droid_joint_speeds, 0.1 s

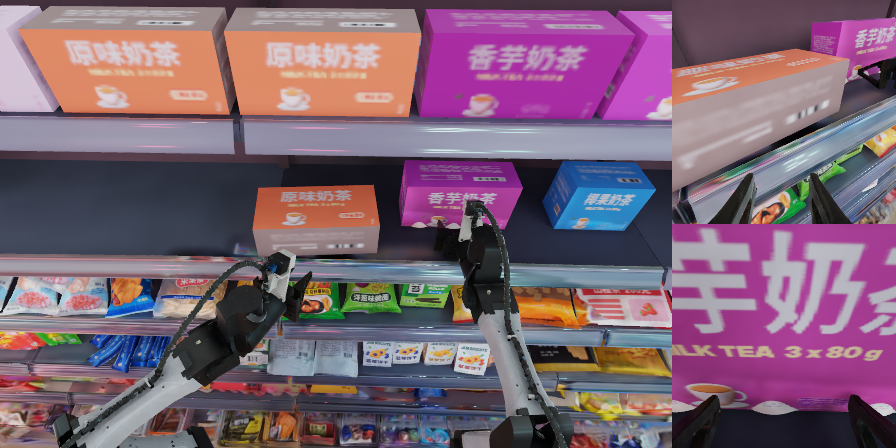R joints 3 74 76 -14 5 0, 425 -304 302, 98 -4 -20, -3 -100 2, 93. L joints -52 62 70 -16 -23 0, 268 67 327, 86 -49 -12, -50 -87 -5, 40. Camera -230 -9 1006, 68 0 -73, 0 -100 0

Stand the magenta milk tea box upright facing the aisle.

[-0.02, 0.34, 0.24, 0.10, -0.02, -0.01, 0.00, 0.00, 0.00, 0.00, 0.00, 0.00, 0.00, 0.57]
